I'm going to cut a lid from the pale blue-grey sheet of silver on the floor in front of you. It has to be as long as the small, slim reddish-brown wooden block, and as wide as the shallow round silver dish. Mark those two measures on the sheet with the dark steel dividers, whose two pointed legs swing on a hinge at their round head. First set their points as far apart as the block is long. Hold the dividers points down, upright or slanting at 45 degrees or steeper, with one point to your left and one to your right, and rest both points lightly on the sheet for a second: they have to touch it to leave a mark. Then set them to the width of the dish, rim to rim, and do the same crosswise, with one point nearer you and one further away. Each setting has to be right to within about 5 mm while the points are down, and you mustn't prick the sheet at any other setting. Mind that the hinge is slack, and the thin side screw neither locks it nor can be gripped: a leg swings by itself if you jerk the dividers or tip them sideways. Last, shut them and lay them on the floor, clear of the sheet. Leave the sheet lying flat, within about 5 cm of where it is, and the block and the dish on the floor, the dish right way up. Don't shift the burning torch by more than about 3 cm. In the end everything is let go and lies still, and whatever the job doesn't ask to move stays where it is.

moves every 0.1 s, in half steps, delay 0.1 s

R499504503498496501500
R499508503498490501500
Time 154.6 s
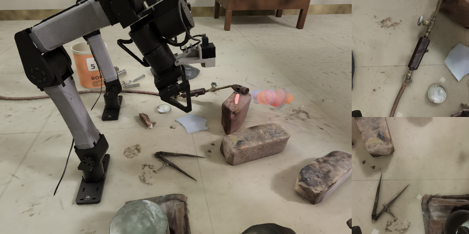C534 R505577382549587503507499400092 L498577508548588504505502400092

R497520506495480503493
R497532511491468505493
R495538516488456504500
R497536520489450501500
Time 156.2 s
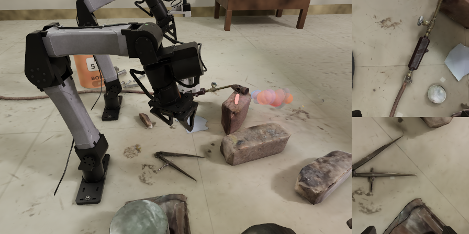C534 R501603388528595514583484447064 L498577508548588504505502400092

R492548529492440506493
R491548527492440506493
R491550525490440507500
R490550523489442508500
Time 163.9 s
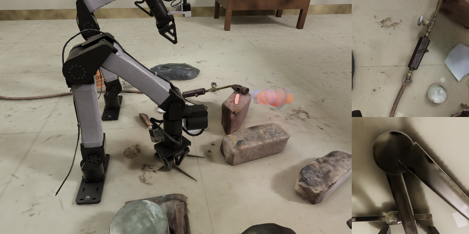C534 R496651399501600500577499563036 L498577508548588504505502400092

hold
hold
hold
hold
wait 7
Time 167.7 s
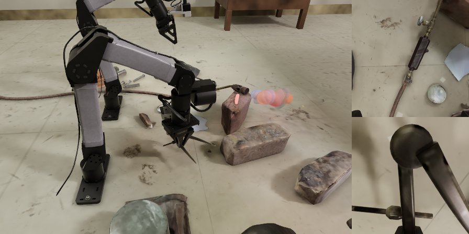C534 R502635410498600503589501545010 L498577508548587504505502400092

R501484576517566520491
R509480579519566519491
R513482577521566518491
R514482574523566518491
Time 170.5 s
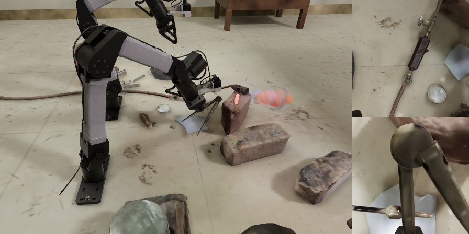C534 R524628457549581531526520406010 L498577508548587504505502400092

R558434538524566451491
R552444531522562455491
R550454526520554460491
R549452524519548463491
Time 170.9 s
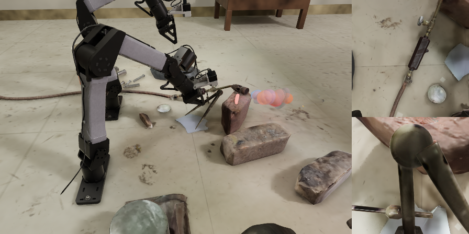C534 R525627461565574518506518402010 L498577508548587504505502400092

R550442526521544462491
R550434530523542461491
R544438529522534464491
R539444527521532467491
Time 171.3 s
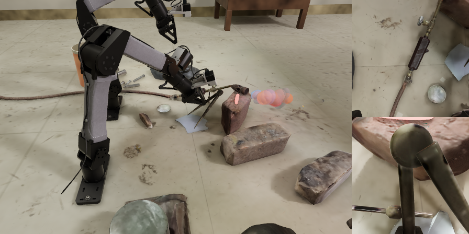C534 R527626464572568510495519402010 L498577508548587504505502400092

R535448524519532467491
R535450524518528470491
R531452520518522475491
R530454514518518477491
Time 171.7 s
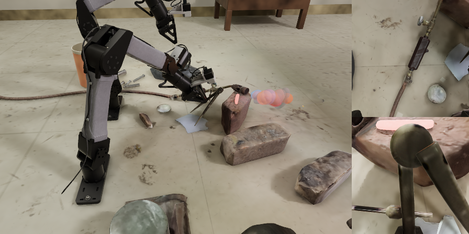C534 R528625465576565506490520402010 L498577508548587504505502400092

R529454512516516478491
R527456513516514478491
R525458514516512478491
R523464513513510482491
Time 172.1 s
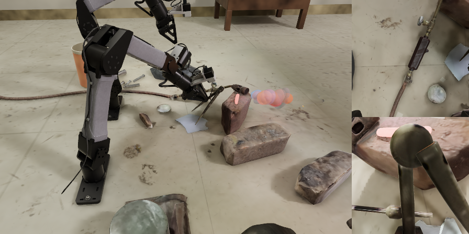C534 R530623465578562504487523403010 L498577508548587504505502400092

R518470513512508485491
R513478511510504488491
R506488508506502495491
R502496504
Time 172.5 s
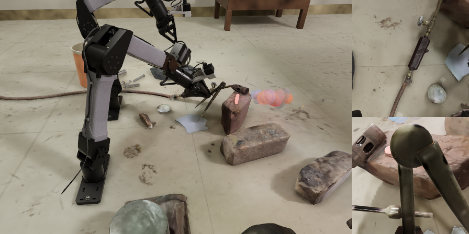C534 R532619466582557504486528405010 L498577508548587504505502400092

hold
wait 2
R498502501493494499491
R500502500487490500491
R500502500482488500491
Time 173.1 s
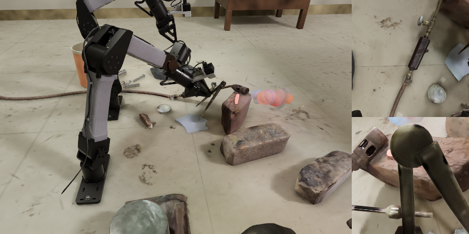C534 R532619467582557504486528405010 L498577508548587504505502400092

R498502501479486499491
R498502501479486499491
R498502501482486500491
R497504499484488499491
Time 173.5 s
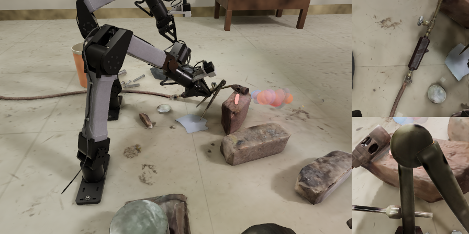C534 R532619467582557504490521403010 L498577508548587504505502400092

R497504499485490501491
R497504499487490500491
R497504499488492502491
R497504499489492501491
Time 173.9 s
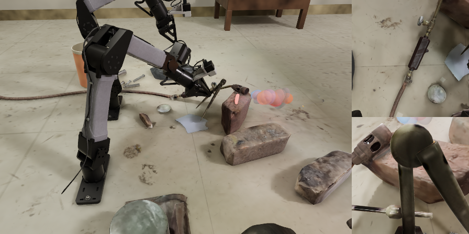C534 R532619467582557505493518402010 L498577508548587504505502400092

R497504499491494500491
R497504499492494502491
R497504499494496501491
R497504499494496501491
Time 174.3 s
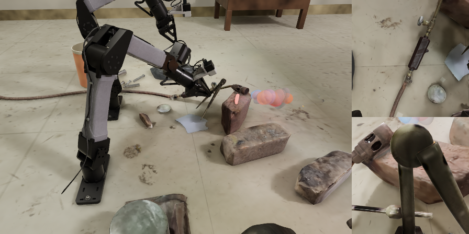C534 R532619467582557505495516401010 L498577508548587504505502400092

R497504499
R499504498
R499504498
R499504498
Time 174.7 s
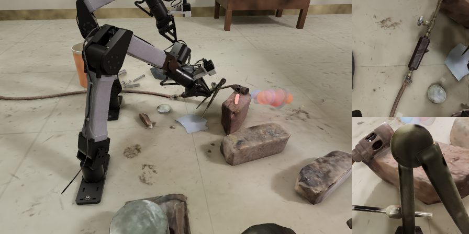C534 R532619467582557505496514401010 L498577508548587504505502400092

hold
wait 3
R497504499514510502491
R497504499527518504491
R496512502528516501491
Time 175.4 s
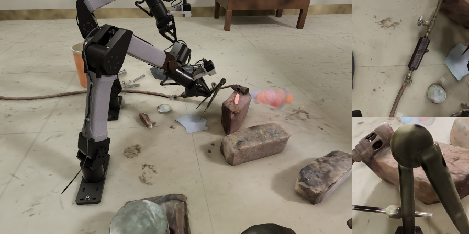C534 R532619467582557505494517402010 L498577508548587504505502400092

R493520504522512500491
R491524505517506498491
R489530506512504498491
R491524505510504497491
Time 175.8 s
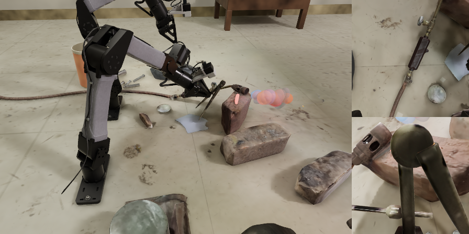C534 R531621467583556506491524403010 L498577508548587504505502400092

R494520505512504496491
R493520504512504496491
R494522501511504494491
R496518500509504495491
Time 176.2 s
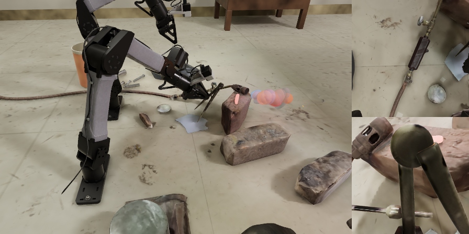C534 R530623468583555507491526404010 L498577508548587504505502400092

R497514499507504496491
R499506498507504496491
R498506496505504497491
R497508495504504500491
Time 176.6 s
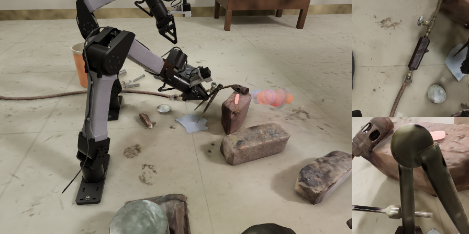C534 R530624469584554508492528404010 L498577508548587504505502400092

R497508495
R497506495
R498504496
hold
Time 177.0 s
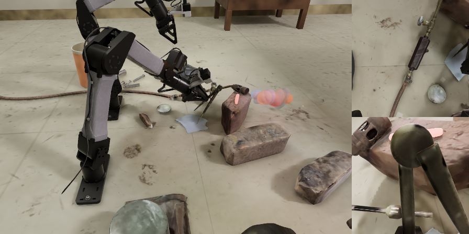C534 R530625468584554508491529405010 L498577508548587504505502400092

hold
hold
hold
hold
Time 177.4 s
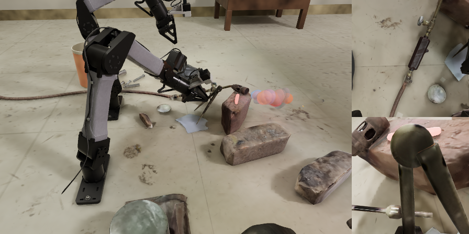C534 R530625468584554508490530405010 L498577508548587504505502400092

R500508500
R500516500496500502491
R500522500
R499526498493500504491
R499522498495500503491
R499518498
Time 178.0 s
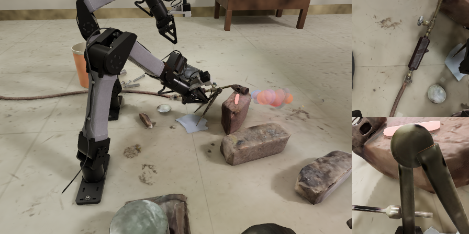C534 R530628468583555507489528404010 L498577508548587504505502400092

R500516500495500503491
R499516498
R501516497
R501512497
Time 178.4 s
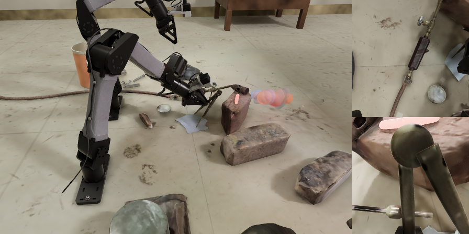C534 R530630468583556506489526404010 L498577508548587504505502400092

R501514497496500502491
R501512497
R501510497
R501508497
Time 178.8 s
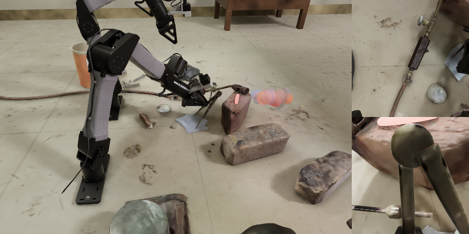C534 R530631468583556506489526404010 L498577508548587504505502400092

R501506497
R499506498
R501506497
R499506498
R499506498
R499506498
R499506498
R499506498
R499506498
R499506498
R499504498
R499504498
R499504498
R498504501
R498504501
R498504501
R499504498
R499504498
R498504501
R498504501
R498504501
R498490501498498501491
R499478503499496498491
R501460502503496496491
R501442502505496493491
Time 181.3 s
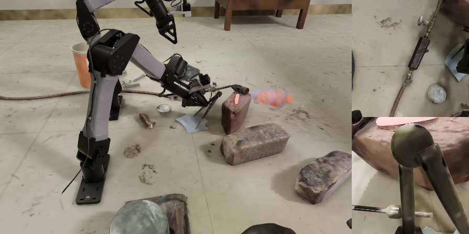C534 R530631468583556505489525404010 L498577508548587504505502400092

R503422505512496489491
R502402508517496485491
R502402508505488484491
R504408507492482484491
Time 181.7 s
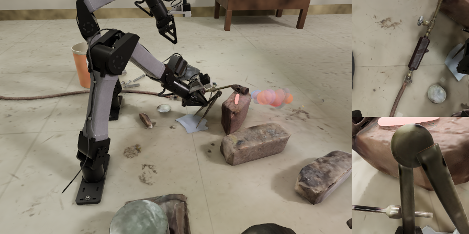C534 R530629468583555506491524403010 L498577508548587504505502400092

R503422505480476483491
R503432505472474485491
R501434506476476485491
R503434505484482486491
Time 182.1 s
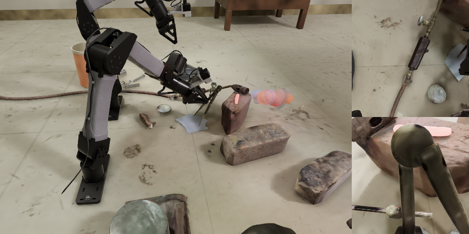C534 R530627468584554507503508400010 L498577508548587504505502400092

R503434505491486487491
R503434505496488488491
R503434505501492488491
R505434504502492487491
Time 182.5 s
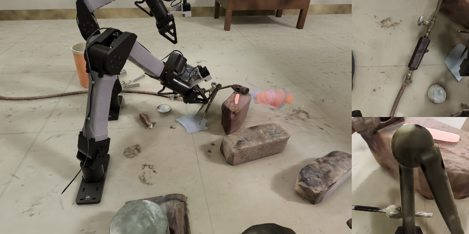C534 R530627468584554507508500400010 L498577508548587504505502400092

R503434505505494488491
R505432504507494487491
R503432505510496488491
R503434505510498488491
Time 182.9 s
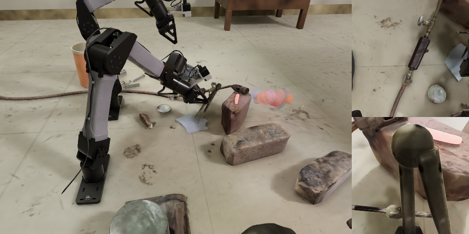C534 R530627468584554507510497401010 L498577508548587504505502400092

R503434505512498489491
R503432505512498489491
R505436504512498489491
R503450505511498492491
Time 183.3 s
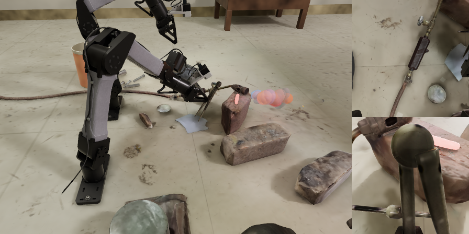C534 R530621468585551509511499401010 L498577508548587504505502400092

R503472505506500495491
R503492505
R503498505
R505498504
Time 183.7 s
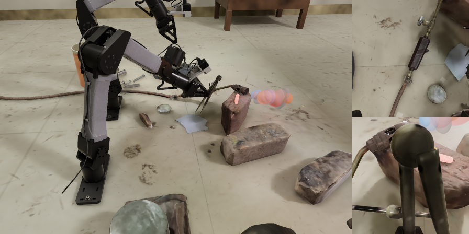C534 R530619468586550510511501401010 L498577508548587504505502400092

R505500504
R505500504
R503498505
R503498505
R505498504
R505498504
R504500503
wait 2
R501504502
R500504500
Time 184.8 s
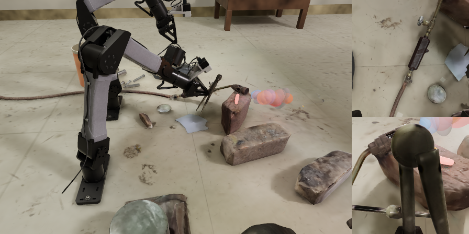C534 R530618469586549510511501401010 L498577508548587504505502400092

R500506500
R499508498
R499508498
R499506498
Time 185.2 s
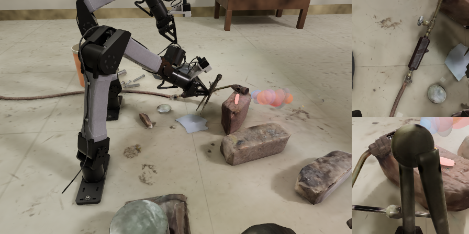C534 R530618469586549510511501401010 L498577508548587504505502400092

R499504498
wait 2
R497502499501496502491
R496502502502492504491
R489504506504484507491
R483504511506474511491
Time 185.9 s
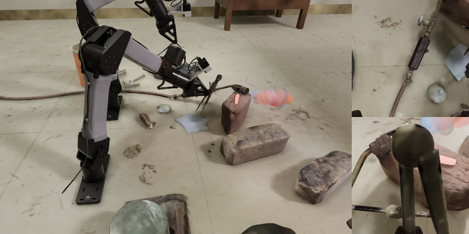C534 R530619470586550512513502401010 L498577508548587504505502400092

R476502510508464516491
R470498511511456517491
R464484514516450519491
R459474521518444518491
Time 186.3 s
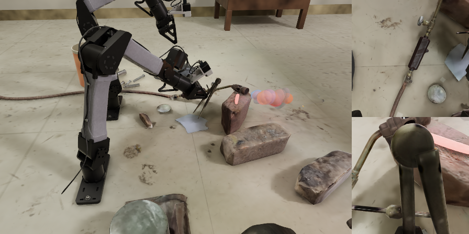C534 R528622471576558529530508405010 L498577508548587504505502400092

R456474528518442518491
R451480528517440520491
R446488526516438521491
R440492524516436523491
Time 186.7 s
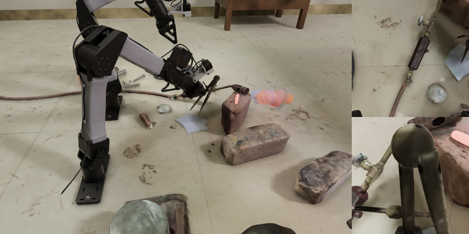C534 R526621474564560547547518414010 L498577508548587504505502400092

R437490522515436524491
R432486522516436523491
R433482523516436523491
R435476527518434522491
